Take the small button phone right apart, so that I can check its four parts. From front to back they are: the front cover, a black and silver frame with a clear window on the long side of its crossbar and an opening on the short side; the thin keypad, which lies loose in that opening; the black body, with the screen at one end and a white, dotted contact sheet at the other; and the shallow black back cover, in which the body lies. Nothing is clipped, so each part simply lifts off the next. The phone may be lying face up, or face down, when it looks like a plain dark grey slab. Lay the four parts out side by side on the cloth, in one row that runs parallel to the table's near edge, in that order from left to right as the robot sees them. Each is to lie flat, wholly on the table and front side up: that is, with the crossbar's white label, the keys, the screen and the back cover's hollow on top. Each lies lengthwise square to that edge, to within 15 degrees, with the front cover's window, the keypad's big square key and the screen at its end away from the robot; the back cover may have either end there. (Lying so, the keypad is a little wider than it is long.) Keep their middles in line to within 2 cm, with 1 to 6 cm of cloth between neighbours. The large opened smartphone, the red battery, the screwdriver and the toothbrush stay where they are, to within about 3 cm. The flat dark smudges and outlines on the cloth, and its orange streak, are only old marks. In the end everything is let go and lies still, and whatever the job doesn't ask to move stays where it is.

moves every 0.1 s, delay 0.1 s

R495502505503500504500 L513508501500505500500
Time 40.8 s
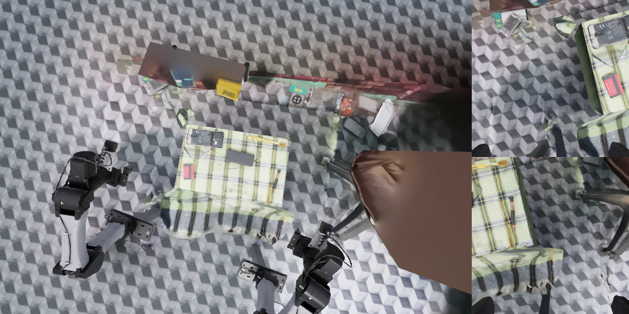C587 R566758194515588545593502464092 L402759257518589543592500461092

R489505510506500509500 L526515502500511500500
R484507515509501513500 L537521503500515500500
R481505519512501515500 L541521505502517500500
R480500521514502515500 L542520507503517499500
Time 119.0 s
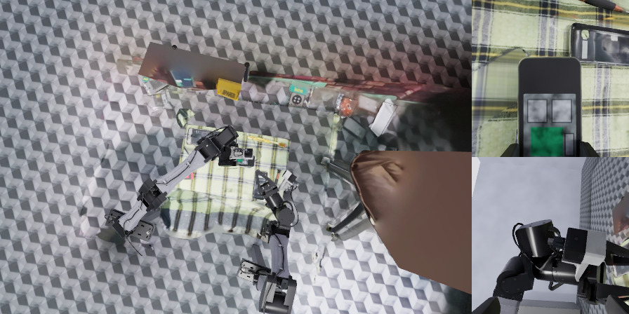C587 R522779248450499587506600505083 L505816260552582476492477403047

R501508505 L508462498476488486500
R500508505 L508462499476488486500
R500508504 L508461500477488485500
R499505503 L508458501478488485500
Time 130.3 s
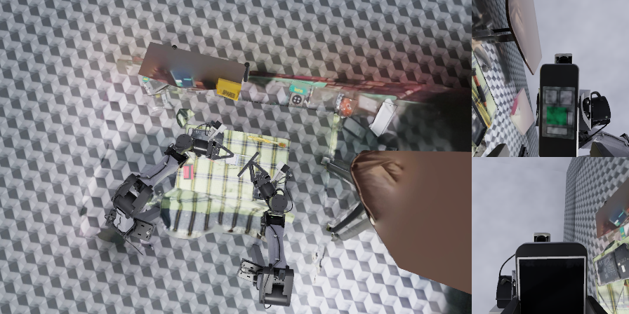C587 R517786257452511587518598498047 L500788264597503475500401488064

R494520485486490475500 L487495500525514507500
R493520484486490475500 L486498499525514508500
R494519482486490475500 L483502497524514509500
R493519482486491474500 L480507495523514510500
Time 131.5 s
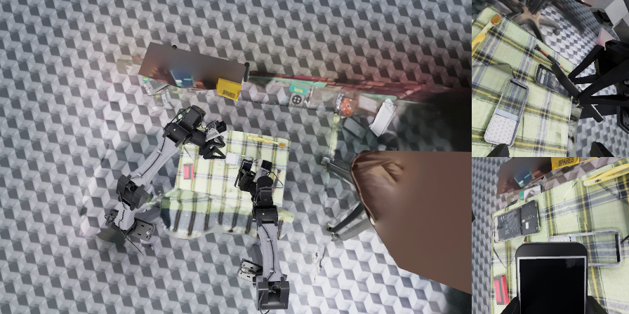C587 R511804248466571561582555481047 L491793268578551463502439421064

R503533479481495473500 L481524501518512515500
R504531480482495473500 L481524500518512515500
R505529480482495473500 L482523499518511515500
R507529480482495473500 L482523499519511515505
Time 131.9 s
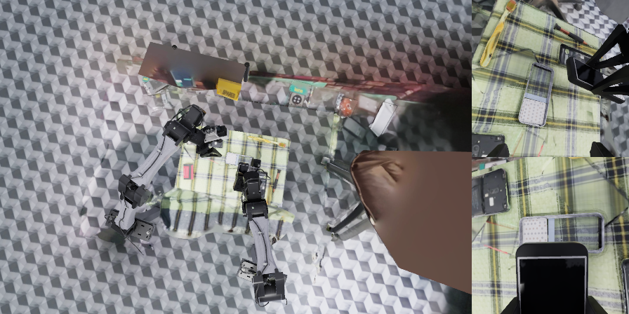C587 R509812245482586549594530482047 L487798271569566470498460408064

R508528481482496472500 L484520498520512514505
R509530481485497479500 L486517495518512513500
R511530483489499486500 L487512494516511512500
R512528484492501491500 L488504495515509509500
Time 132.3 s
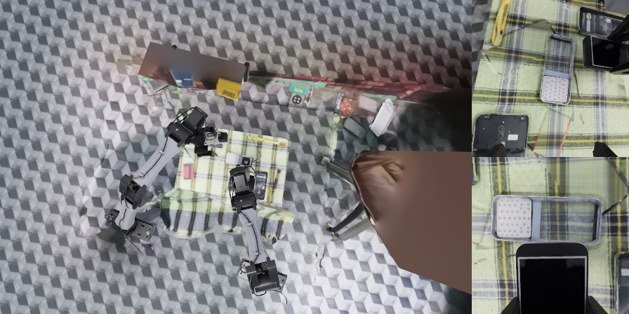C587 R508820244499592538599507486047 L483806272557579477492478403069

R511523485493502494500 L491496496511506506500
R509524487494502496500 L491493497513506505500
R506523489495501497500 L493491499515507505500
R505522490495501498500 L493491498516508505500
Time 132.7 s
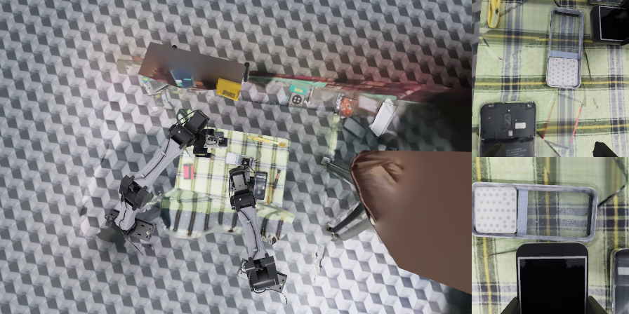C587 R510824242503593536599503486047 L480810272549586483487488402069

R505518490495501498500 L496489498512506503500
R505514490495501498500 L497488497508504502500
R505512489495501498500 L498487497504502501500
R505512489495501498500 L498486495
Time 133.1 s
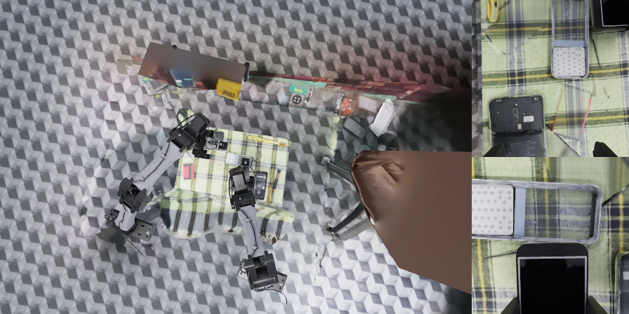C587 R510827243503593536599502486047 L479811273545589489482497402069

R506512488495501498500 L499486494
R506515488495501498500 L499486494
R505516489495501498500 L499487494
R504515493497501498500 L499489495
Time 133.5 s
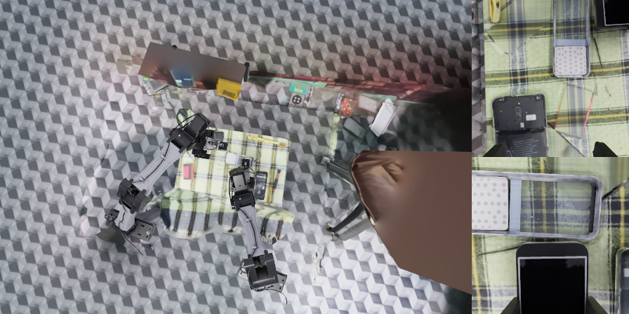C587 R510829241504594534599501486047 L479810273545589491481499402069

R503512497 L499494496
R503509498 L498499497
R502506498 L499501498
R502504498
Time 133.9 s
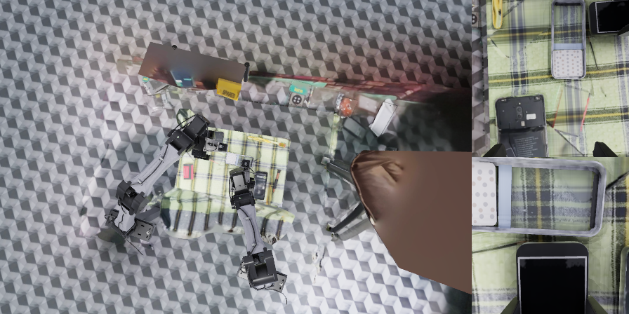C587 R510832240505594533599500485047 L479808272545589491480500402069

R502503497
R502503497
R502503496
R502503496
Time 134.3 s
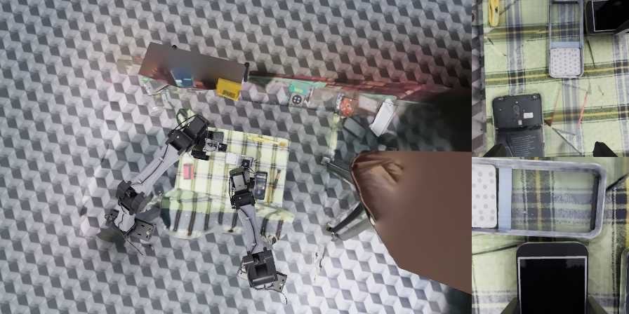C587 R510832241505594534599500485047 L479808272545589490480499402069

R501503497
R501502498
L500502501
L500502501
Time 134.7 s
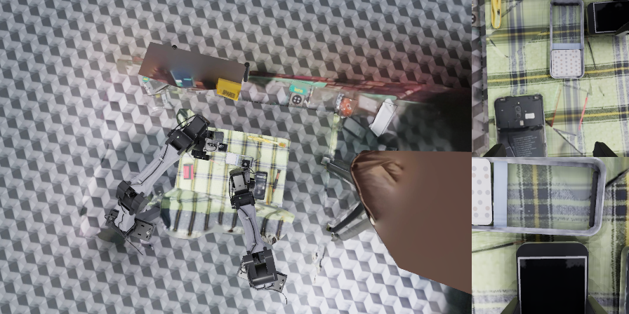C587 R511832240505594533599500485047 L479807272545589491480500402069

L500503500
L500503500
L500503500
L500503500
L500503500
L500503500
L499503500
L500503500
L499503500
L499503500
L499503500
L499503500
L499503500
L499503500
L499503499
R500499500500500501519 L499503500
R500499500500500501519 L499503500
R500499500500500501512 L499503499
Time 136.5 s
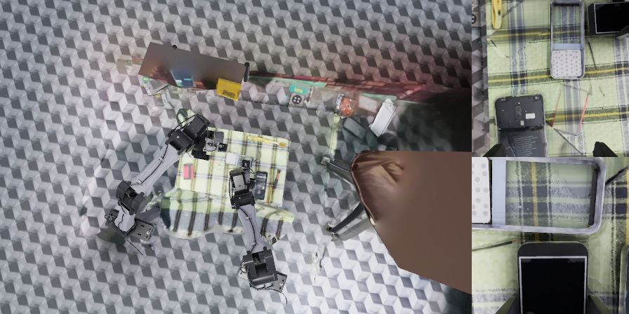C587 R511833240505595532599499485059 L479807272545589491480500402069

L499502499
L499502499
L499502499
R499497500 L499502500
R499494500 L500502500
R498489500
R498484501
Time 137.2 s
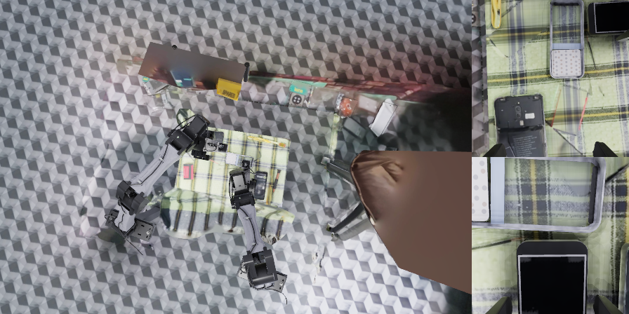C587 R511833239506595531599499485065 L479807272545589491480500402069

R498471503
R497458506
R498449509506501504500
R500445508508502507500
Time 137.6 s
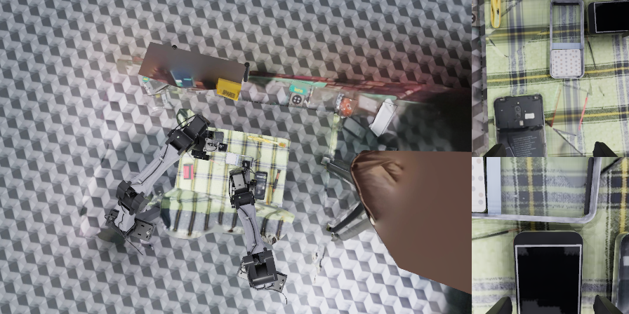C587 R511830238506596528599498485065 L479807272545589491480500402069

R502448506511503513500
R503453507513505519500
R505458507514506524506
R503464506515506526506
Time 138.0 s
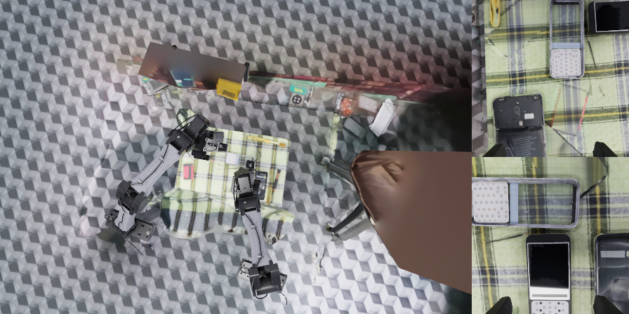C587 R513818239499594535598508482066 L479808272545589491480499402069

R499467509516505525505 L511507494
R495467512516504523500 L522515487
R494465514517503522500 L531523481
R493468514515502517500 L528519485
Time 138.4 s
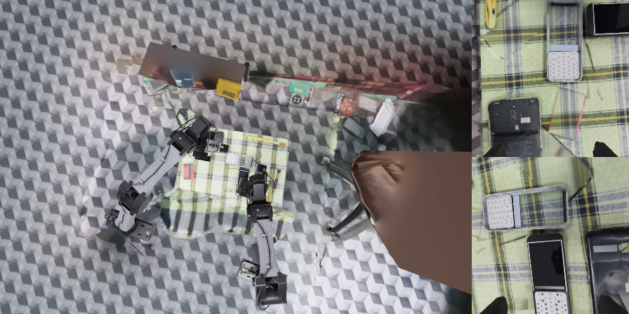C587 R517814238484589542593528476072 L482810269544589489481498402069

R494468512515502517500 L529519488
R495467512516502517500 L530518491503498498500
R498465511517503519500 L534521489503498498500
R498467512515502515500 L528517490503499498500
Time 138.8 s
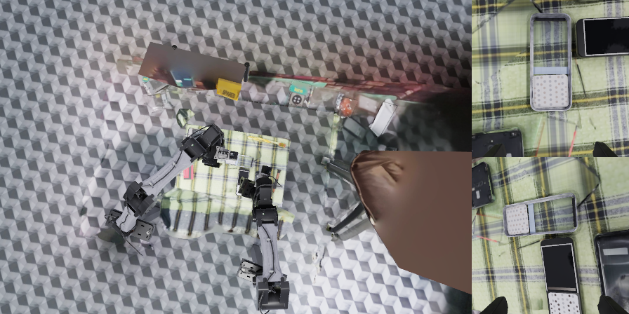C587 R517811238474584548587542474072 L490816264543589488480497402069

R498462514517502518505 L519510495503499498500
R498458514519503521505 L508502503503498498500
R501455512521505525505 L505498507503498498500
R502451512522505526500 L503497506503499498500
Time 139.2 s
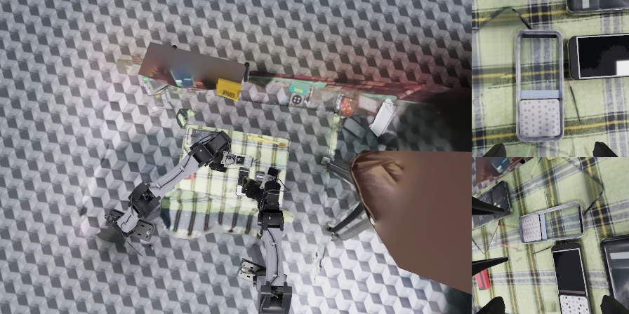C587 R519808239466575556578556472077 L495820260543589488480497402069

R501448514524504527500 L503498506503499498500
R501446514525504527500 L502498505
R501445513525504527505 L502498503
R501443512525503527505 L501497502
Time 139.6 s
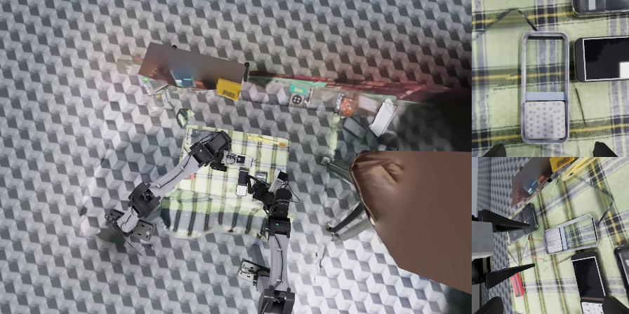C587 R522803241456559568560576473079 L496821261544589490481499402069

R502440512526503526505 L501496501
R503439510527503525500 L500496500
R502439508526503524500 L500497500
R502440507525502521500 L500497500
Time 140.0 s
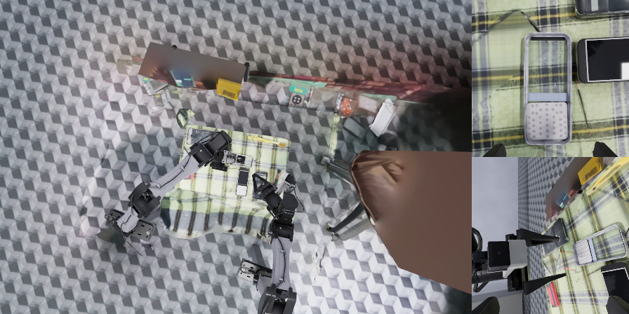C587 R525797243452538579536591479085 L496821261545589491481500402069

R502443506523501517500 L500497500
R501452504520500511500 L500497500
R500460501517499509500 L500497500
R500466500515499508500 L500497500
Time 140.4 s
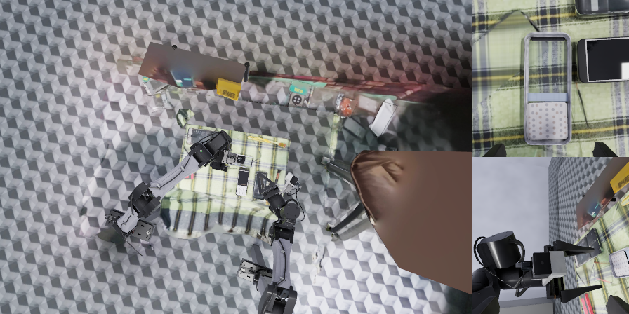C587 R526788245451519585520597489085 L496821261545589491481500402069

R501469500514500509500 L500497500
R502471500514500509500 L500497500
R503474499513500509500 L500497500
R502477499512500506500 L500497500
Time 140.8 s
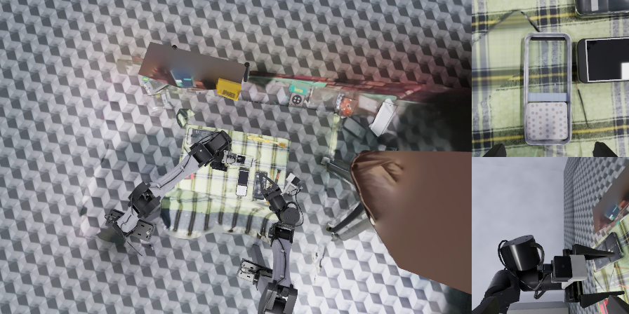C587 R527783246452509587511599495085 L496821261545589491481500402069

R501479498511499503500 L500497500
R499480498510499501500 L500497500
R499484498508498500500 L500497500
R499486498507498499500 L499497500
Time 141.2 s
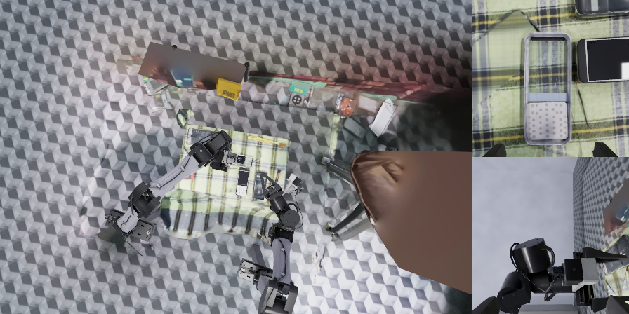C587 R527781246453504588506600499085 L496821261545589491481500402069

R499488498507498499500 L500497500
R499489498506499499500 L500498500
R499491498505499499500 L500498500
R499494498503499499500 L500498500
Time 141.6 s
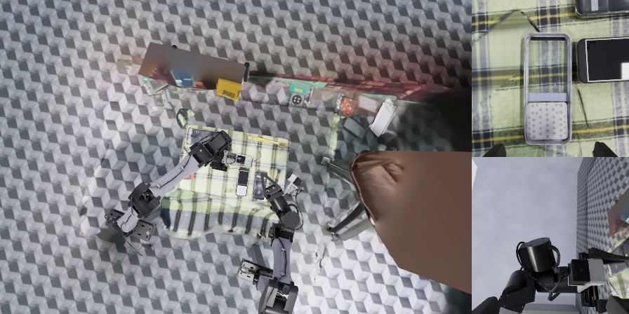C587 R527779246452501588506600503085 L496821261545589491481500402069

R499496499 L500498500
L500498500
L500498500
L500498500
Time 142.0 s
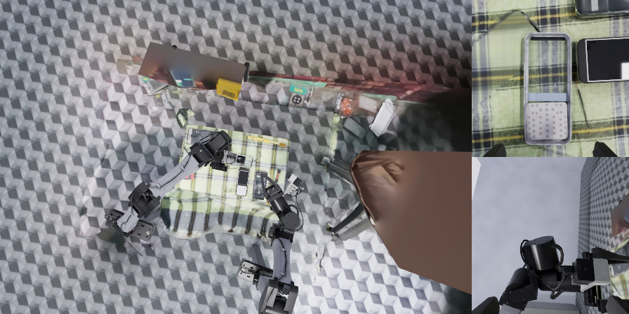C587 R527778245452499587506600505085 L496821261545589491481500402069

L500498500
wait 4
L504511499
L508519499
L510523499
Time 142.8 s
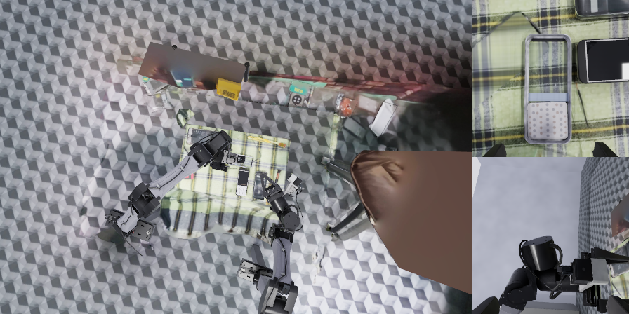C587 R527778245452499587506600505085 L496820261545589491481500402069

L511529500499501501500
L511534498
L511538497498501502500
L512539496498501502500
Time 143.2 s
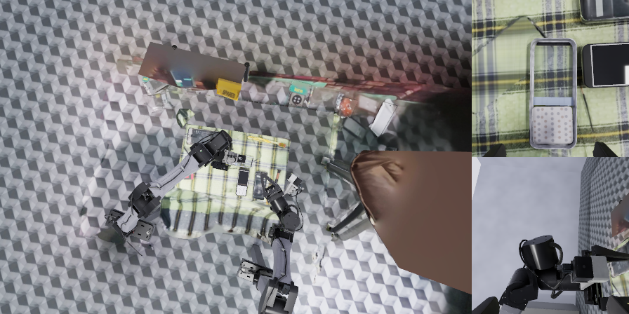C587 R527778245452499587506600505085 L498821262546588493481502402069

L511535496
L509532496498501502500
L506530496498501503500
L506529496498501503500
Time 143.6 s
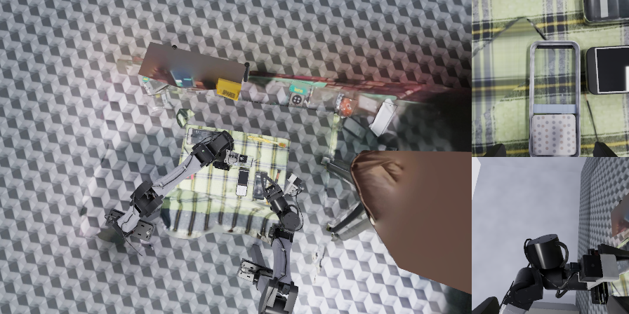C587 R527778245452499587506600505085 L499823262547588493481502402069

L505529496498501503500
L507532495498501503500
L507531496498501503500
L505522497
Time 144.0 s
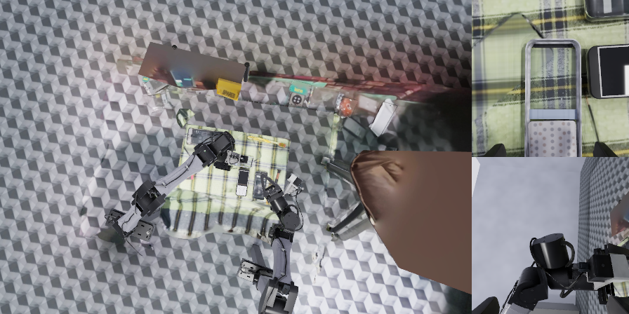C587 R527778245452499587506600504085 L500828261545589491480500402069

L506513500
L507510502
L506511501
L505510501
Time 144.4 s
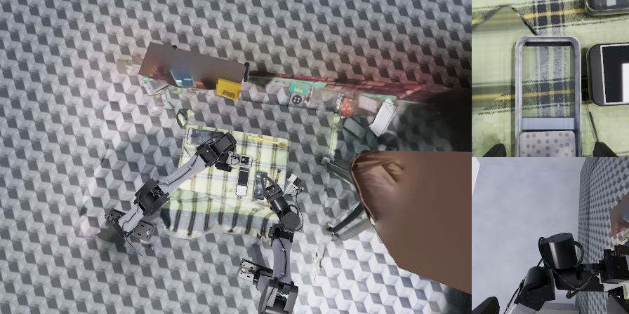C587 R527778245452499587506600504085 L501831261545589490480499402069

L504508501
L504507501
L504507501
L503507501
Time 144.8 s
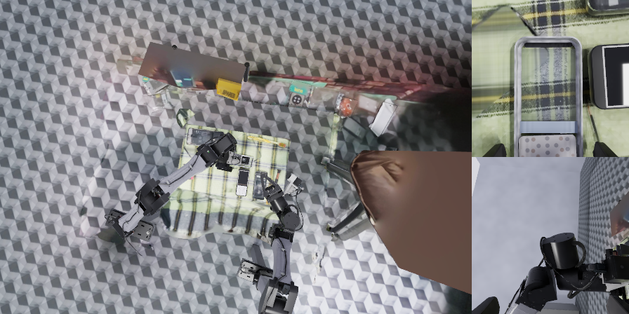C587 R527778245452499587507600504085 L501832261545589490480499402069

L503506501
L502503501
L502499501
hold
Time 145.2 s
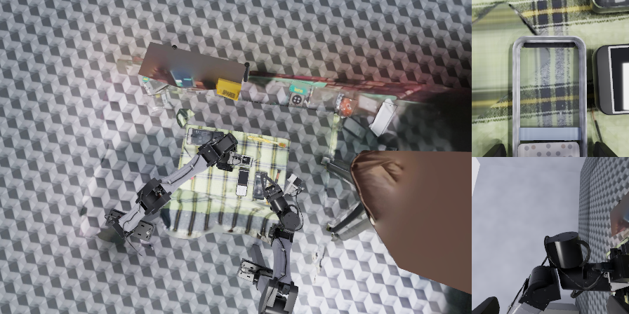C587 R527778245452499587507600504085 L502833261544589490480499402069

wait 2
L500499500500500500495
L500500500500500500495
L500500500500500500494
L500500500500500500494
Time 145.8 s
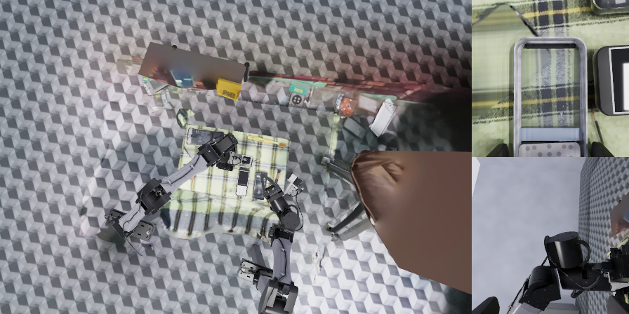C587 R527778245452499587507600504085 L502833261544589491480500402064

L500500500500500500494
L500500500500500500494
L500500500500500500494
L500500500500500500494
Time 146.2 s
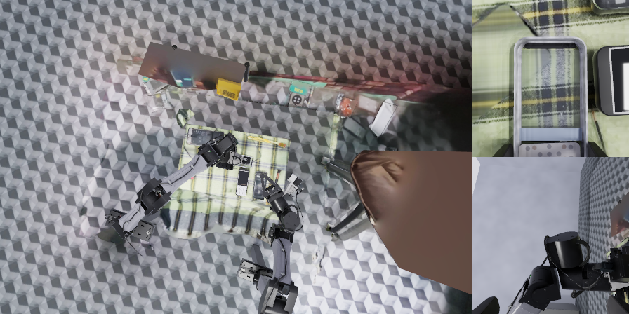C587 R527778245452499587507600504085 L502833261544589491480500402055

L500500500500500500494
L500500500500500500494
L500500500500500500495
L500500500500500500495
